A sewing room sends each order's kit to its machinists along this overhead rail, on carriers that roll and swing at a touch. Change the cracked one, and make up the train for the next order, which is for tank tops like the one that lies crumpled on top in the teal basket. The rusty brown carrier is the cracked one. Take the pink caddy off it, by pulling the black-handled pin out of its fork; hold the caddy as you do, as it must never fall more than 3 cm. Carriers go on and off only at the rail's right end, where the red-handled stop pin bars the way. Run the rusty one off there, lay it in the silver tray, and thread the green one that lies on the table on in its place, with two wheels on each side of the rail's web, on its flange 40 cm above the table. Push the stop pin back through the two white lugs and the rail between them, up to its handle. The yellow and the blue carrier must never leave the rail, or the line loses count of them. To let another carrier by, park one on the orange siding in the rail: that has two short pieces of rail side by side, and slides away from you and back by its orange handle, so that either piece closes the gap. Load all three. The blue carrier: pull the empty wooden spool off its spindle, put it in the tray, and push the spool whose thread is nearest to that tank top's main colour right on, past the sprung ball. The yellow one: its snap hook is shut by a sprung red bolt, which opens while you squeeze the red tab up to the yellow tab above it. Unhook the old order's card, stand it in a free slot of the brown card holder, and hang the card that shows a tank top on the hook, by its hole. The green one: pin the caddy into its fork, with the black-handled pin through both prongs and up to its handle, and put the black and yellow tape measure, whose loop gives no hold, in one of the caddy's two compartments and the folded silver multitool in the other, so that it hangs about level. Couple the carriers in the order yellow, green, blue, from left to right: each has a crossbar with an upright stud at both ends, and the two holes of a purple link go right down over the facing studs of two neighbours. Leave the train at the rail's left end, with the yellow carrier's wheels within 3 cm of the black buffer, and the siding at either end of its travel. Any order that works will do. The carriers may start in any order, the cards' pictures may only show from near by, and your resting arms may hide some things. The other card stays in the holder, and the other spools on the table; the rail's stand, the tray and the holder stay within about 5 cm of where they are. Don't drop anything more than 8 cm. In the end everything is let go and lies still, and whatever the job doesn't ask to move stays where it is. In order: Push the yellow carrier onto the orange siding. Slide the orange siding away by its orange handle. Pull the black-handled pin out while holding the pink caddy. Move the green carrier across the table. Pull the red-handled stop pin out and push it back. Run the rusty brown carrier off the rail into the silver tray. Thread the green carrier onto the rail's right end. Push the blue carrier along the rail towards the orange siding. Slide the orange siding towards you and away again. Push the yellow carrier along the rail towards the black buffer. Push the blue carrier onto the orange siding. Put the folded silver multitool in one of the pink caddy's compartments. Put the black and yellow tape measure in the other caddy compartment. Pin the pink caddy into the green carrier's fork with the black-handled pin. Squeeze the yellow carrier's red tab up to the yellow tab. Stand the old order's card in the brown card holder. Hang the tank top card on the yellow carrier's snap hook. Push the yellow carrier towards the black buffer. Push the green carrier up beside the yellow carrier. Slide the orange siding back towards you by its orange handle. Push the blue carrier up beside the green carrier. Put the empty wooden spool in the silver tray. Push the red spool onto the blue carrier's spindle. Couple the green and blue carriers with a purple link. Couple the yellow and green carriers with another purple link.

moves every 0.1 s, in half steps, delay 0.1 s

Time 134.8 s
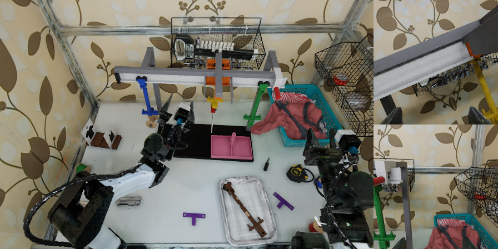C550 R590630353505482598600501495055 L484632386524466591594530487067

L360598501458488456500
L372590498465488455500
L404580500471492463500
L429572501476496469500
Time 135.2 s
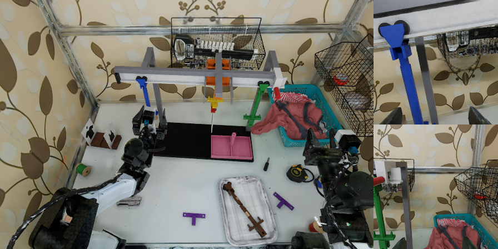C550 R590630353505482598600501495055 L460645387507480598600508495067

L463540511487502477500
L485512520497504484500
L501502529500506491500
L507498537500506496500
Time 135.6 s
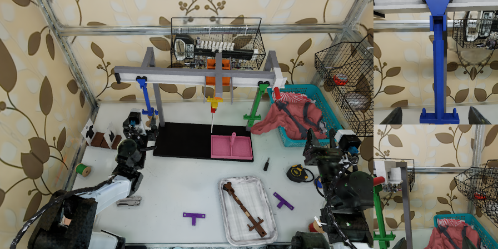C550 R590630353505482598600501495055 L455649390503485599600499496067

L505490538503506496500
L504488536503504496500
L505492538
L505496538
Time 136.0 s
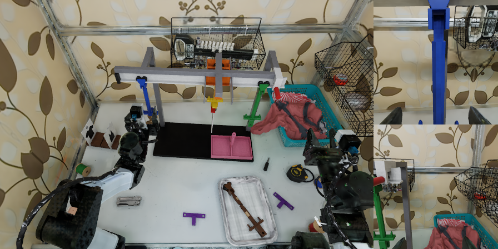C550 R590630353505482598600501495055 L456648396504484599600498496067

L503498538
L503500538
L503504534
L504508531498504501500
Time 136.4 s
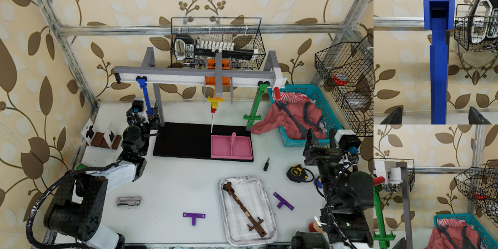C550 R590630353505482598600501495055 L456649402503485599600498496068

L502506519498504501460
L501500511500504500460
L509502505500504500470
L515504504500506500491
